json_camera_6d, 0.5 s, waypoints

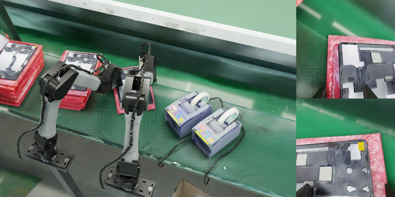R -39 -120 1548, -25 -12 96, 97 -5 24, 92. L -168 -96 1530, 11 -20 97, 95 -28 -16, 48. Camera 1203, -1 -59 -81
{"right": {"position": [-0.039, -0.120, 1.548], "rotation": [-0.023, -0.992, -0.126, 0.968, -0.054, 0.243], "gripper": 0.092}, "left": {"position": [-0.168, -0.096, 1.530], "rotation": [-0.300, -0.940, -0.160, 0.948, -0.275, -0.161], "gripper": 0.048}}

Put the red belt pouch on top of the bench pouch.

{"right": {"position": [-0.044, -0.116, 1.546], "rotation": [-0.013, -0.994, -0.106, 0.965, -0.041, 0.260], "gripper": 0.093}, "left": {"position": [-0.161, -0.094, 1.530], "rotation": [-0.289, -0.947, -0.142, 0.948, -0.262, -0.181], "gripper": 0.047}}
